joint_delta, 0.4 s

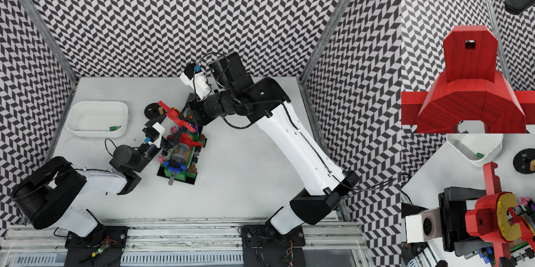R joints 38 90 111 -66 -23 6, 267 -12 355, 26 70 -66, 72 -60 -36, 36. L joints -40 89 25 83 4 15, 306 35 257, 68 -66 32, -61 -75 -25, 64. Camera -119 -39 880, 52 -1 -85, -1 -100 1

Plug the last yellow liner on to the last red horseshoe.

R556442423600660363499 L458479497440393378459
